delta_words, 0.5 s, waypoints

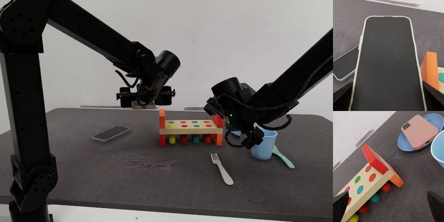R 185 223 662, 13 37 92, 72 60 -35, 88. L -74 185 745, -22 53 82, 97 1 24, 75. Camera 346, 0 27 96, 100 0 0

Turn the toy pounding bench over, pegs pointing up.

R left 95 down 28 away 83 tipnear 2 cw 9 tipleft 35 L left 185 up 24 near 15 tipaway 12 ccw 17 tipright 8 close 41
